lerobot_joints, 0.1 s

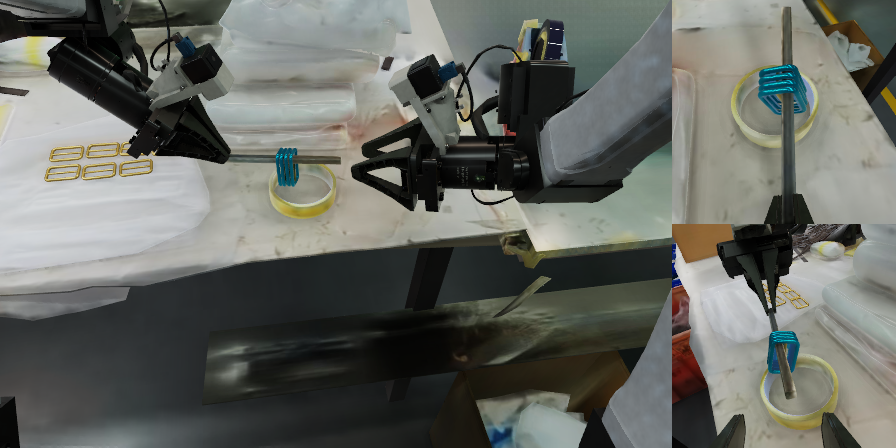R joints 3 108 43 27 -66 -28, 364 -58 91, 27 93 -25, 94 -31 -13, 45. L joints 3 131 99 -71 51 107, 397 119 68, -11 -79 -61, -99 14 -1, 7. Camera -74 -12 484, 66 -2 -75, 0 -100 3
{"right_j1.pos": 3.1, "right_j2.pos": 108.1, "right_j3.pos": 43.1, "right_j4.pos": 27.3, "right_j5.pos": -66.3, "right_j6.pos": -27.5, "right_grip.pos": 49, "left_j1.pos": 2.6, "left_j2.pos": 131.0, "left_j3.pos": 98.7, "left_j4.pos": -70.9, "left_j5.pos": 51.1, "left_j6.pos": 107.4, "left_grip.pos": 8}

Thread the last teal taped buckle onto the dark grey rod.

{"right_j1.pos": 0.2, "right_j2.pos": 93.7, "right_j3.pos": 38.4, "right_j4.pos": 17.1, "right_j5.pos": -55.5, "right_j6.pos": -31.4, "right_grip.pos": 50, "left_j1.pos": 1.5, "left_j2.pos": 118.9, "left_j3.pos": 83.2, "left_j4.pos": -56.0, "left_j5.pos": 50.5, "left_j6.pos": 90.4, "left_grip.pos": 0}
